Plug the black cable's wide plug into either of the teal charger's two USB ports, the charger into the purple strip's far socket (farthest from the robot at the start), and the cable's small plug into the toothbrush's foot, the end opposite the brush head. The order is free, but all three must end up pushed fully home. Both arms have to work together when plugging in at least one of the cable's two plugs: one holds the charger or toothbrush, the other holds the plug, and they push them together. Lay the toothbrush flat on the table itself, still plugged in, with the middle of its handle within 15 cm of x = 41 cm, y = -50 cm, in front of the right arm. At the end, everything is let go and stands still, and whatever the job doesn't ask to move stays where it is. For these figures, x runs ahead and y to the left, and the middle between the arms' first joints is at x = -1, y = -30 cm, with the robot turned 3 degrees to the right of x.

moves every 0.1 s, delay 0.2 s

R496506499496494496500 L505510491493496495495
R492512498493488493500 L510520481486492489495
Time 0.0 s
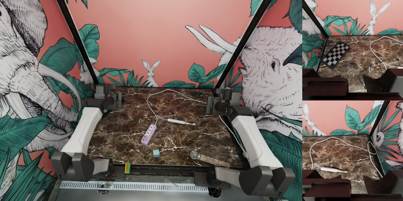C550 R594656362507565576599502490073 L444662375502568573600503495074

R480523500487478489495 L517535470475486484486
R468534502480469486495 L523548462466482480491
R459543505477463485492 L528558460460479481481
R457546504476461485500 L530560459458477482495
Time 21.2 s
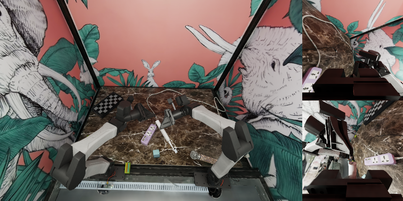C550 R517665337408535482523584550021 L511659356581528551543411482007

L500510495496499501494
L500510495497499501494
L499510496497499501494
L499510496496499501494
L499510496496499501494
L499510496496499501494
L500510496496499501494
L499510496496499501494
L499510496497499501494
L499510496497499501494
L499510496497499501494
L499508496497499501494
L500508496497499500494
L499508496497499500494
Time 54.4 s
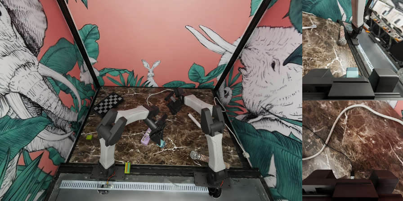C550 R549707393466589530565499576038 L518694323566550444465454418038

R499506503 L487495517477469540490
R499504503 L488495517478468539490
R499504503 L489495519478467538490
R499504503 L489496518479466537490
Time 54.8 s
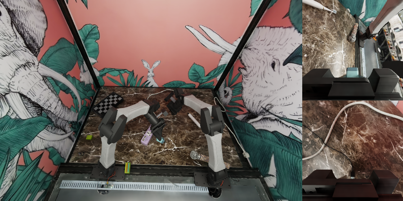C550 R549708393466589529565500576038 L516689328562560449506432427038

R499504503 L489497519479465536490
R499504503 L490498519480464535490
R499503503 L490499520480463534490
R499502502 L490499520481462533490
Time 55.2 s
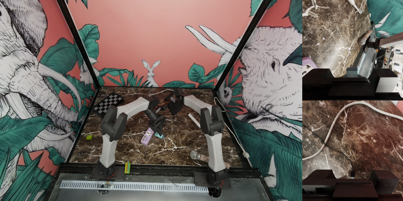C550 R549709393466589529565500576038 L515686333557569455548428450038

R499500502 L490500521482461532490
R499499501 L491501521482460531490
L491502522483459530490
L491503523483458530490
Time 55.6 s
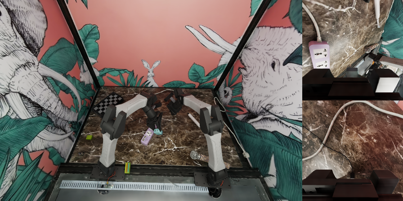C550 R549710393466590529565500576038 L514684338551577461579440485038

L490503524484458529490
L490502524485457528490
L489503524486456527490
L489503524487455526490
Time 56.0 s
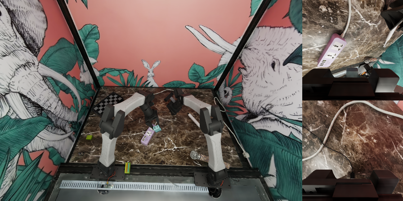C550 R548710393466590529565500576038 L513684344544583467589463526038

L488502524489454525490
L487500524490454524490
L487499522493458520490
L487499519495462517490
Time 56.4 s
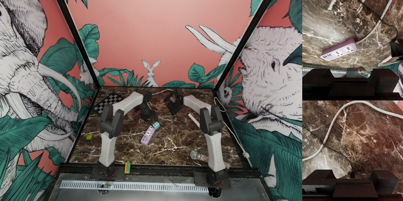C550 R548710393466590529565500576038 L513686351537589471576489565038

L489503512498477511490
L492507508501490505490
L493507504502497502490
L492506501502500502490
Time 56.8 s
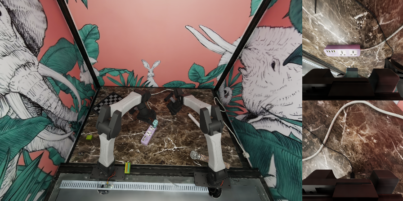C550 R548710393466589529565500576038 L511687355532592476553504585038

L492502502502500502490
L493499504503500501490
L494498504503500501490
L494498504503500501490
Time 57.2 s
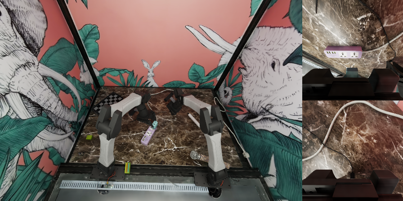C550 R548710393466589529565500576038 L511689354531592475552505585038

L494498504503500501490
L494498504503500501490
L494498504503500501490
L494498504503500501490
L494498504503500502490
L494498503503500501490
L496498502
L497498501
L498498501
L498498501
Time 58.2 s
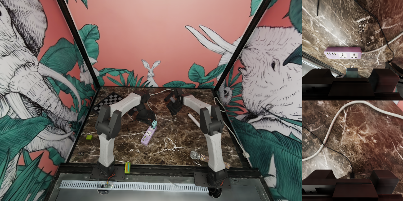C550 R548710393466589529565500576038 L510689355531592476551505586038

L497498501
L497498501
L498498501
L498498501
L498498501
L498498501
L498498501
R500501500 L498500502
R500502501 L498503504502499499490
R500503500 L499506505
R500503500 L500507506
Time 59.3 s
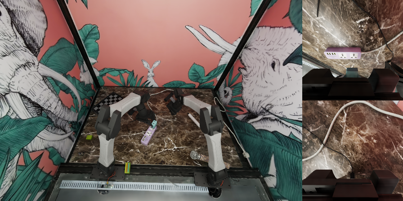C550 R548710393466589529565500576038 L509689355531592477552504586038

R500503500499500500463 L501507505
R500503499499500500463 L502509504
R500503499499500500477 L501511502
R501505498498500500490 L500513501
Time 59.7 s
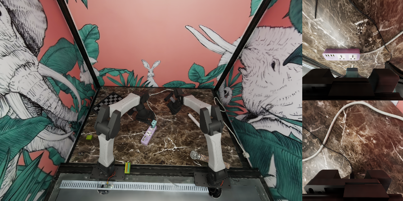C550 R548709394466589530565500576018 L509690357532593479551502586038

R501505497498500500490 L500513501
R501505497498500500490 L501514501
R501505497 L501514501
R501505497 L501515501
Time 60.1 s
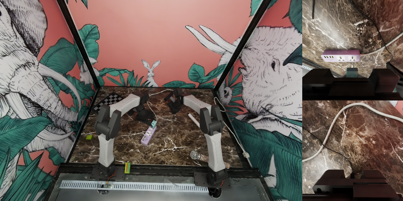C550 R548709394466589530565500576011 L509692357532593480551501586038

R501502496 L501514501
R502498494497501499490 L500513500
R496490490498503500490 L500512500
R489482487500504501490 L500511500
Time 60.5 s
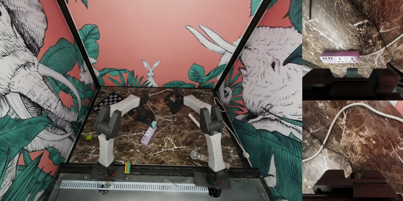C550 R548709394466589530565500576011 L509694357533593481551500586038

R479483473502505501490 L500510500
R471482460503505502490 L500509500
R466484450503503502490 L500509500
R464486450503502503490 L500510499
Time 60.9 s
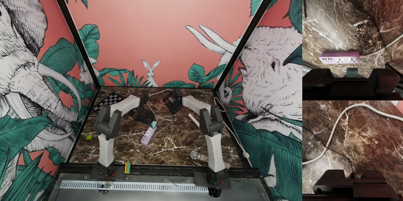C550 R544708389467589530567500574011 L509694357533593481551500586038

R471494458503501503490 L500509499
R479502464502500502490 L500509499
R492507479501500501490 L500510499
R501509489500500500490 L500509499
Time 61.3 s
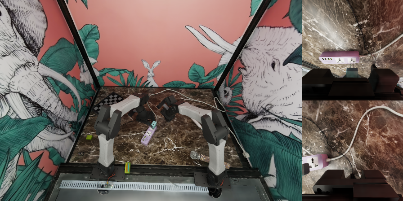C550 R532706372465589530565501576011 L509694357533593481551500586038

R505506496 L500509499
R505505496500501500490 L500509499
R507505495 L500510499
R507504494 L500510499
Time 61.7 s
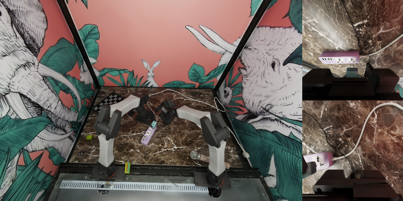C550 R530708368464589529564501577011 L509694357533593481551500586038

R507504494 L500509499
R507503494 L500509499
R507502495 L500509499
R507501495 L500509499
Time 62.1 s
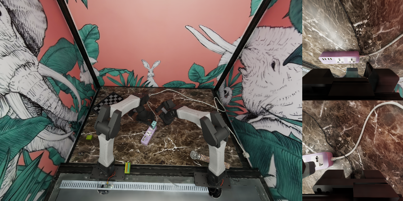C550 R530709368464589529564501577011 L509694357533593481551500586038

R507501495 L500509499
R507501495 L500508499
R507501495 L500504500
R507501495
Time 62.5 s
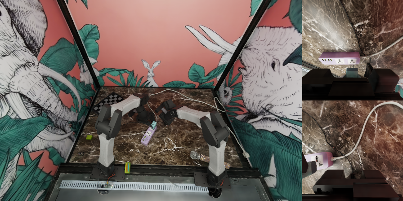C550 R530709368464589529564501577011 L509696357532593480551501586038

R506501494
R505502494
R504501496
R503501497
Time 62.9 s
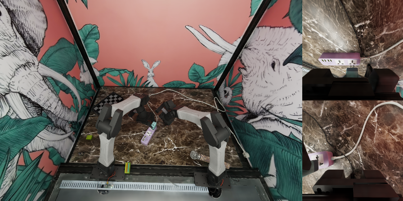C550 R531709367464588530564500577011 L509697357532593479551502586038

R503501497
R503501497
R504501497
R504501497
R503501497
R503501497
R503501497
R503501497
R503501497
R503501497498500498526 L500500500
R503501497498500498526
R503501497498500499524
L501500500
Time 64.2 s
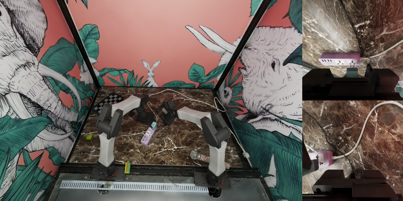C550 R531710367465589529565501576023 L509697357532593479551502586038

R502495498499500500500 L501502500
R504492495499499499500 L501503500
R504479494501498502500 L501505500
R502466495505497506500 L501506500
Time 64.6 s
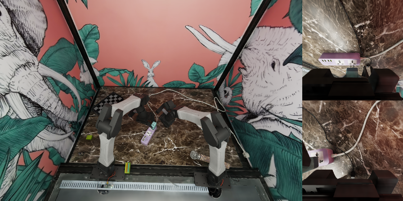C550 R532710365466590527565501576036 L509697357531592479551502586038

R498462493511494512500 L501507500
R492464490515492518500 L500508499
R491475482516490519500 L500507498
R490483480515489519500 L500507498
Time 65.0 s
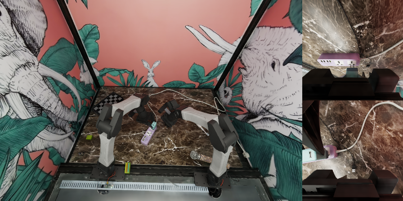C550 R535703361462588530564502576036 L509697358532593479551502586038

R490485478515488519500 L500506498
R491484477515488519500 L500505498
R494484474515488518500 L500505498
R496485472514489517500 L500506498
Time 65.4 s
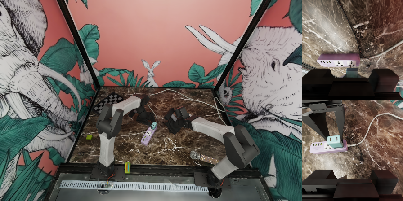C550 R538701349448578534559504581036 L509698358532593479551502586038

R497488478512491514500 L500505498
R498491483509493510500 L500505498
R497493493507495507500 L500505498
R498495497505496504500 L499505498
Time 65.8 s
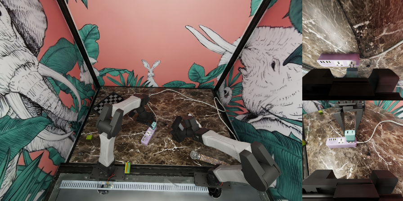C550 R541700337436568536553505585036 L509698358532593479551502586038

R497495502504497503500 L500505498
R495495504504497502500 L499505498
R494494505504497502500 L499505498
R494494505504496502500 L499505498
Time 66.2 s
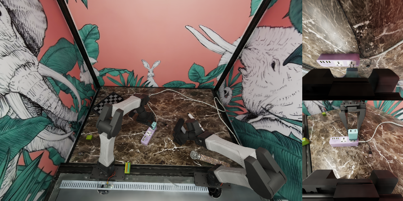C550 R542701334434566536552505585036 L509698358532592479551502586038

R494494505504497502500 L499505498
R494494504504497502500 L499505498
R494494504504497503500 L499505498
R494494505504497502500 L499505498
R494494505504497502500 L498505498
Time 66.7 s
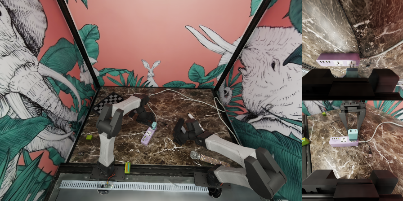C550 R542701334434566536552505585036 L510698357533592479551501586038

R494494505504497502500 L497505499
R494494505504497502500 L497504500
R494494505504497502500 L497504500
R494494505504497502500 L497504500500500503490
